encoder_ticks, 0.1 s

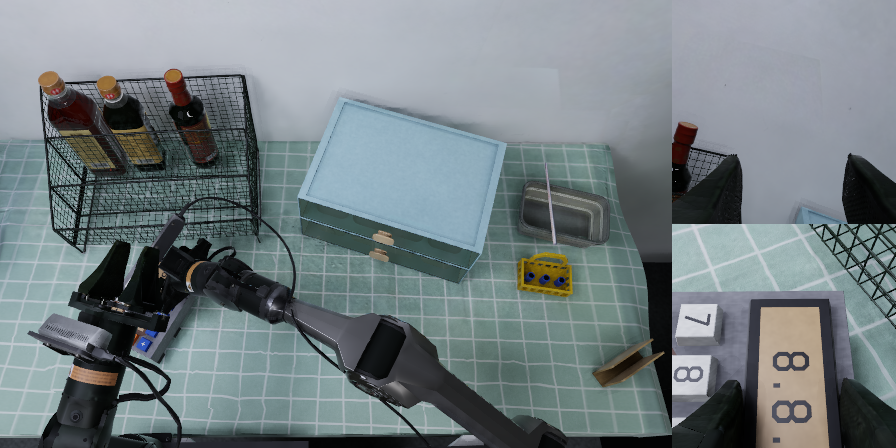R joints 60 147 -127 3 25 -6, 310 299 65, 30 66 -68, 91 -42 -1, 40. L joints -11 28 -15 9 -24 -33, 228 240 360, 94 -23 24, -30 -89 34, 41. Camera -1 1 937, 43 -1 -90, 0 -100 1
2734,3723,608,2080,2331,1983,40,1924,2363,1878,2151,1772,1676,41

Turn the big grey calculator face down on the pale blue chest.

2734,3700,600,2076,2349,1989,0,1924,2363,1878,2151,1772,1676,42
